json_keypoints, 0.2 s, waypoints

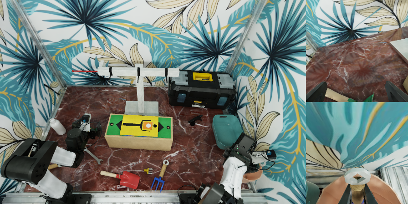R 137 -552 135, -1 -81 -59, -100 3 -2, 19. L 376 267 107, 97 -3 -23, -8 -97 -21, 95. Camera -108 -64 896, 62 -2 -78, 0 -100 2
{"right": {"points": [137.7, -455.1, 205.9, 156.3, -552.7, 135.8, 117.2, -551.7, 135.0]}, "left": {"points": [259.7, 270.2, 134.6, 371.8, 210.4, 95.0, 381.0, 322.6, 119.2]}}

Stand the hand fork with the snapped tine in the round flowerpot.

{"right": {"points": [137.1, -452.9, 201.4, 146.5, -547.7, 127.8, 126.5, -547.5, 127.7]}, "left": {"points": [259.7, 270.2, 134.6, 371.9, 210.4, 95.1, 381.0, 322.7, 119.3]}}
